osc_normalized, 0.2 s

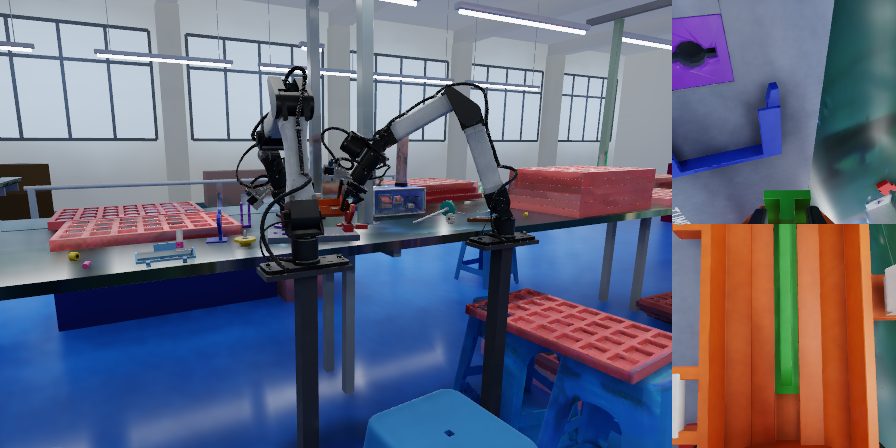R 323 57 105, 35 42 -84, 93 -27 25, 68. L 373 215 87, 15 -36 -92, 93 -27 25, 17. Camera -882 649 288, 89 -42 -18, -43 -90 0

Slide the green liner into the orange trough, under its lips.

[0.000, 0.000, 0.000, 0.000, 0.000, 0.000, 0.41, 0.002, 0.001, -0.001, 0.000, 0.000, 0.000, 0.61]
